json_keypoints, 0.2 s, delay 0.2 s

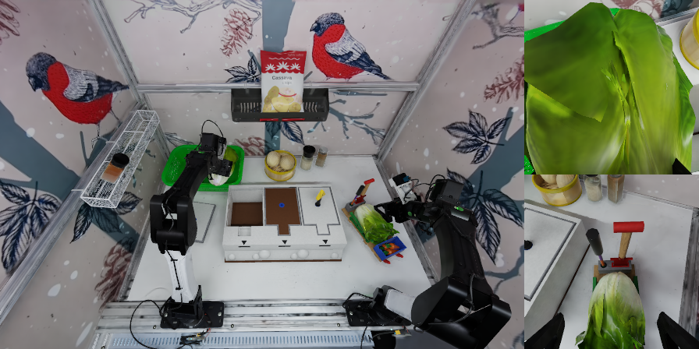R 304 -371 216, 66 25 -71, 34 -94 -1, 85. L 526 254 172, 59 -7 -81, -24 -97 -10, 74. Camera -113 78 878, 65 -1 -76, -1 -100 0
{"right": {"points": [224.2, -400.6, 300.7, 285.4, -321.3, 216.2, 321.7, -420.1, 215.3]}, "left": {"points": [455.6, 261.9, 269.0, 515.0, 208.7, 167.8, 537.5, 299.4, 176.9]}}

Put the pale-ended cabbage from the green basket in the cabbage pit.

{"right": {"points": [224.3, -400.6, 300.9, 285.3, -321.3, 216.3, 321.7, -419.9, 215.4]}, "left": {"points": [352.5, 181.6, 285.8, 416.3, 155.1, 184.1, 416.8, 208.3, 184.5]}}
